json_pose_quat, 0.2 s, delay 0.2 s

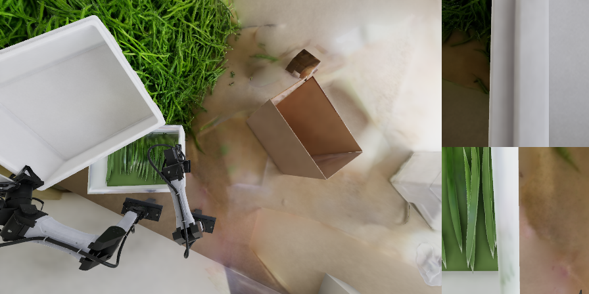R 329 23 322, 12 3 -99, 27 -96 0, 77. L 167 555 534, 59 64 -49, 73 -68 0, 24. Camera 362 -82 1232, 14 -10 -99, 25 -96 13
{"right": {"position": [0.329, 0.023, 0.322], "rotation": [0.007, -0.988, -0.138, -0.064], "gripper": 0.077}, "left": {"position": [0.167, 0.555, 0.534], "rotation": [0.201, -0.793, -0.343, -0.461], "gripper": 0.024}}

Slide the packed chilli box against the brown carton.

{"right": {"rotation": [0.007, -0.988, -0.139, -0.063], "gripper": 0.076}, "left": {"position": [0.166, 0.557, 0.533], "rotation": [0.203, -0.795, -0.343, -0.457], "gripper": 0.000}}
